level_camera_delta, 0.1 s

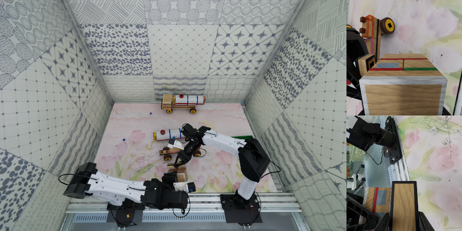R 21 757 275, -64 57 -51, 20 77 61, 31. L 19 755 195, 37 70 61, 17 60 -78, 63. Camera 894, 0 78 63, 100 0 0

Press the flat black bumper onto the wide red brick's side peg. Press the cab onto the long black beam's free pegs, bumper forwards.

R500500499500498503469 L500500500500500500459
